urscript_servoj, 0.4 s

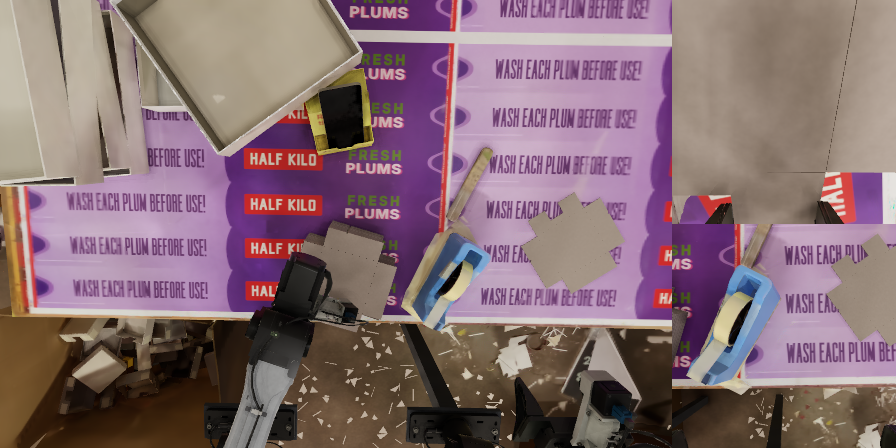R joints -12 77 98 -84 -6 -11, 273 -269 306, 48 1 -88, 1 -100 -1, 92. L joints -18 111 89 -69 0 85, 342 116 80, -2 1 -100, -97 23 2, 41. Camera 576 43 846, -14 0 -99, 2 -100 -1
servoj([-0.2042, 1.3368, 1.7166, -1.4681, -0.1046, -0.1834]) # right
rq_move(0) # right
servoj([-0.3223, 1.9434, 1.5481, -1.1967, -0.0008, 1.4852]) # left
rq_move(142) # left

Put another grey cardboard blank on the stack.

servoj([-0.3223, 1.9434, 1.5456, -1.1964, -0.0008, 1.4850]) # left
rq_move(101) # left
